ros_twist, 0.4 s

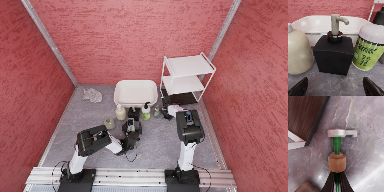R 424 -264 16, 38 -12 -92, -74 -63 -22, 10. L 326 -1 60, 98 -4 -21, -3 -100 5, 91. Camera -110 -89 898, 64 1 -77, 1 -100 0

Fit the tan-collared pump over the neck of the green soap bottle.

right_twist: {linear: {x: -0.027, y: -0.001, z: 0.032}, angular: {x: 0.00, y: 0.05, z: 0.00}}
right_gripper: {position: 0.005}
left_twist: {linear: {x: -0.024, y: 0.004, z: -0.007}, angular: {x: 0.14, y: 0.30, z: -0.18}}
left_gripper: {position: 0.076}
